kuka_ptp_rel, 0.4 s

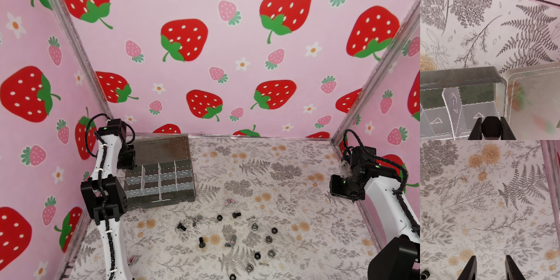R joints -13 94 81 -58 1 0, 357 -394 161, 32 -8 -95, -25 -97 0, 32. L joints 13 144 140 -79 1 -87, 499 416 86, 14 0 -99, 98 17 14, 20. Camera -55 53 890, 67 2 -75, 3 -100 0

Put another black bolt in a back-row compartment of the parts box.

R: GRIP(31.4)
L: PTP_REL {A1 0.00, A2 5.31, A3 3.35, A4 -1.59, A5 -0.05, A6 0.33}
L: GRIP(0.0)
